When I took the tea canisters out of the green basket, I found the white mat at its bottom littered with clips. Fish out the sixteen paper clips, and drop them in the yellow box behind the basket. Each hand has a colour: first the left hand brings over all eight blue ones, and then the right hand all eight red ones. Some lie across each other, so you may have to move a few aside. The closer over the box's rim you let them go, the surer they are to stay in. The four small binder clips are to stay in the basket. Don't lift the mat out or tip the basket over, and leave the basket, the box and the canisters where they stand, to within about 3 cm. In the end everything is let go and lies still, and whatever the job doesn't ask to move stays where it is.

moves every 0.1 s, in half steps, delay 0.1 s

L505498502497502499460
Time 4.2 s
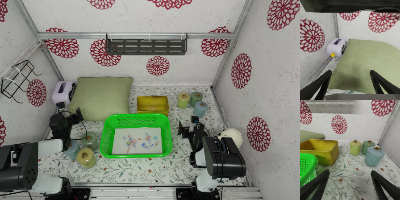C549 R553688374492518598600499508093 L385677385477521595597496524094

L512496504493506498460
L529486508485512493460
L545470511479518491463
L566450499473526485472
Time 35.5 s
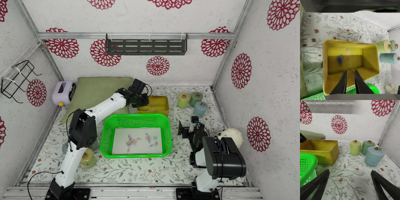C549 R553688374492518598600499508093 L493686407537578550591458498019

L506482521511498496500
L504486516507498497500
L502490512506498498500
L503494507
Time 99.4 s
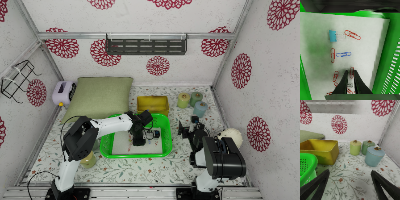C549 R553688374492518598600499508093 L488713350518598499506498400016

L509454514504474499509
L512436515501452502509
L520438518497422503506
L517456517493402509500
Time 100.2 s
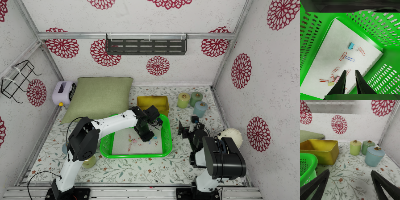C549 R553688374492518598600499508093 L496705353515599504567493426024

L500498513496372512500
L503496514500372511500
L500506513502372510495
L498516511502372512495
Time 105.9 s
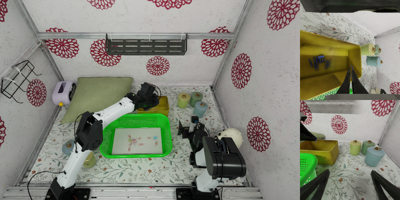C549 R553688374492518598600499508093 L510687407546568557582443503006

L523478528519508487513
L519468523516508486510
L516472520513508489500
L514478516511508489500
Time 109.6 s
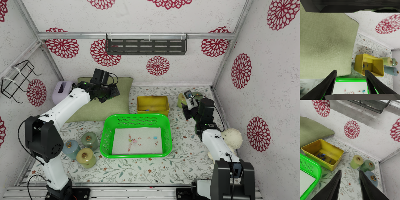C549 R542655391467541585581466548040 L436662399514577562590464524069

R359558546447404449500 L355476398490492514500
R354576538451400450500 L363480391489494515500
R363576532460404462500 L382486390487496511500
R370566534470410471500 L398488393489496511500
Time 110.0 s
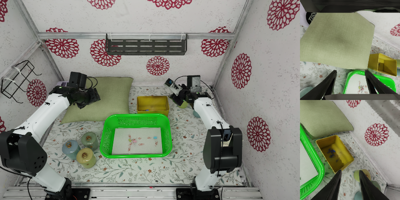C549 R522661404449563559546462580040 L415662387505581558591472532069

R379582526471418481500 L433490412492500507500
R385600517471424485500 L459492430493502505500
R407632496462442489500 L484490457
R425652481455460489500 L494488472
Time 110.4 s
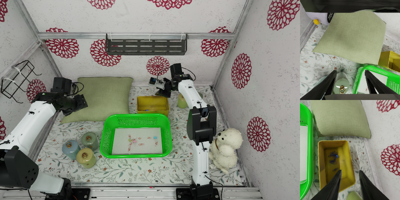C549 R504673417440572534510465593040 L406662378500584555591477535069

R452648462452476490500 L499488481
R467626463456486491500 L500484483
R480584465466492494500 L500484483
R486556469475496496500 L500484483
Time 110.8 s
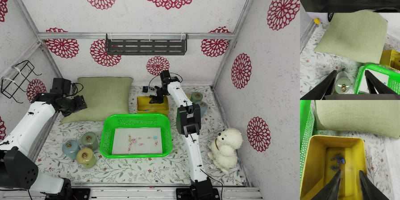C549 R498694416442580515501482598040 L406662377501584554591478534069

R491530469482496498500 L499484485
R492520473485498499500 L500488489
R495518474485498499500 L500494496
R495518474485498499500
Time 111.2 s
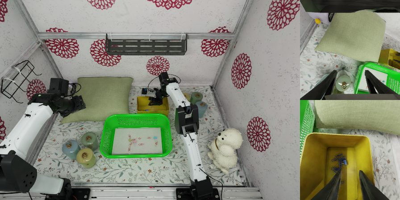C549 R497695415442580514500483599040 L406660375502584555591476533069

R495518474487498499500
R493518477487498499500
R494518479489498500500
R496516484489498500500
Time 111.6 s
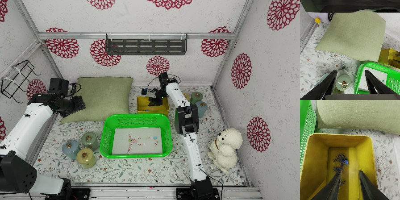C549 R497696413443581511500486599040 L406660375502584555591476533069

R498512490494498500500
R500508496
hold
R498492501
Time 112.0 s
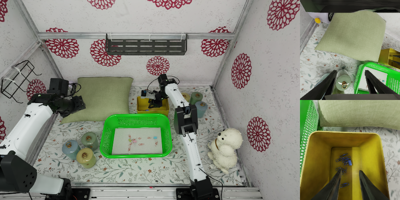C549 R497699412443582508499490600040 L406660375502584555591476533069

R499492503
R499492503
R499494503
R499494503
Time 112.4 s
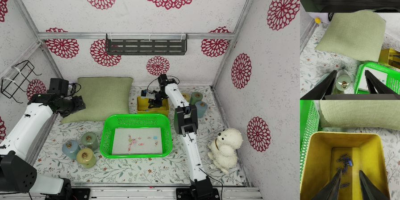C549 R497699411443582507499491600040 L406660375502584555591476533069

R499494503
R499494503
R501494504
R501494502
R499494503
R501496502
R501496502
R501496502
R501496502
R501496502
R498502501498502501500
R496508500497502499500
R494514500495502498500
R496514500
R495522498493502498500
R496538489488502496500
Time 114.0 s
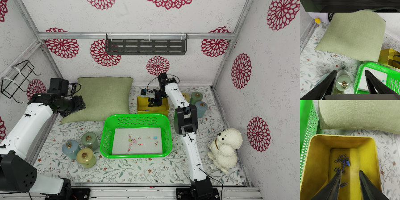C549 R496696413442581510499487599040 L406660375502584555591476533069

R496546489485502495500
R496550489485502495500
R496546489485502495500
R498544488488502496500
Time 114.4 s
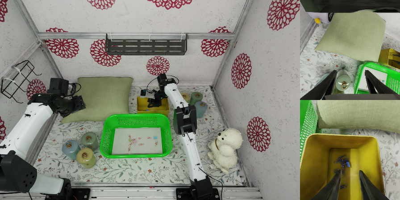C549 R495699413442581508498490599040 L406660375502584555591476533069

R498540490490502495500
R498544490490502495500
R498548490490502495500
R498548490490502495500
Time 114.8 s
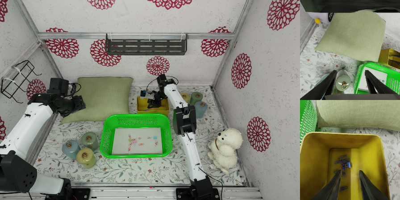C549 R495701413443582507498490599040 L406660375502584555591476533069

R500550489490502495500
R501550491490502495500
R501552491490504495500
R500552494492504496500
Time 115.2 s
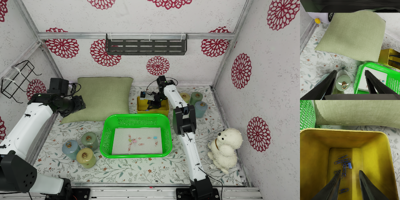C549 R495703412443582507498491600040 L406660375502584555591476533069

R501556491492502496500
R500548494492502496500
R499538496
R499532496
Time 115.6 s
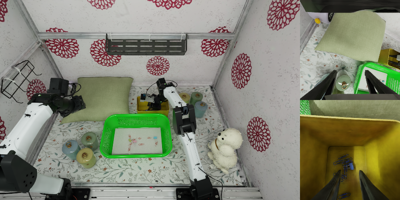C549 R495707412443582506498492600040 L406660375502584555591476533069

R498532494495502498500
R499532492492502496500
R500532489492502496500
R499528492492502496500
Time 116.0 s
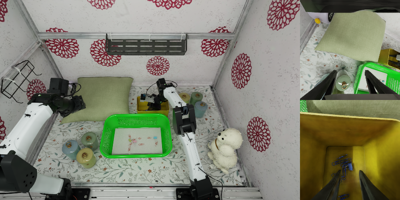C549 R495708412443582506498491600040 L406660375502584555591476533069

R499528492492502496500
R501524491492502496500
R502522493494502496500
R504518494
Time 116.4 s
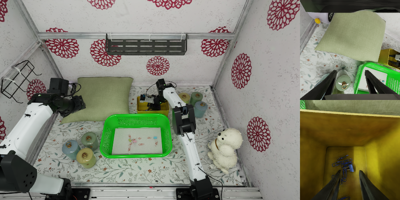C549 R495710412443582505499493600040 L406660375502584555591476533069

R505512496
R504506499
R503502501
hold
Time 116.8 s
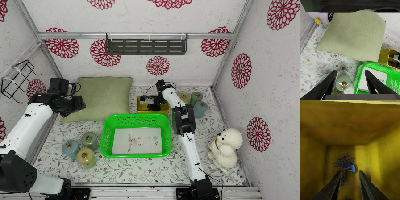C549 R495711411444583504499495600040 L406660375502584555591476533069

hold
hold
hold
R501506497
R501510497
